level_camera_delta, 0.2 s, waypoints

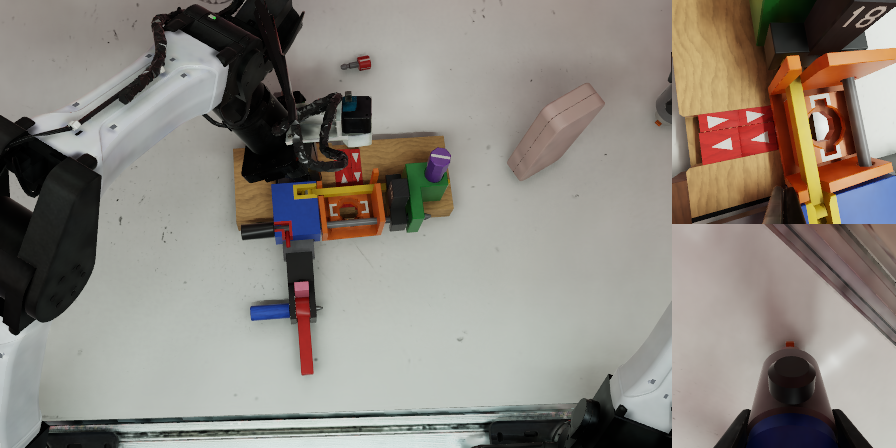R 465 774 427, -1 100 -1, 67 0 -74, 50. L 3 797 314, 51 83 -25, -7 -25 -97, 0. Camera 854, 4 95 31, 100 -4 0

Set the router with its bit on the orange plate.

R500500500500500500457 L503503480496501502500
